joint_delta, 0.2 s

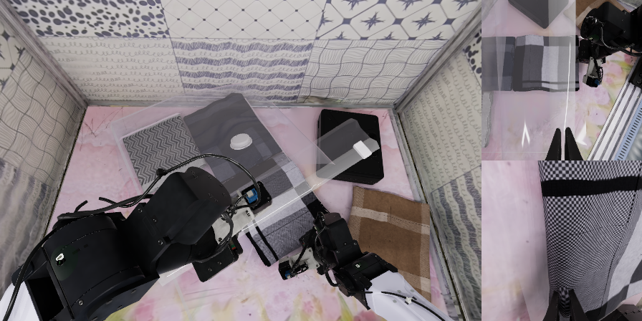R joints 24 79 33 -16 -2 -96, 266 -177 30, 39 21 -90, 78 45 44, 9. L joints -50 91 108 -74 4 9, 234 12 320, 28 -48 -83, -86 -50 0, 3. Camera 145 0 766, 44 0 -90, 1 -100 0

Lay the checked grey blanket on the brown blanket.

R499479495484498499491 L500500500500500500497
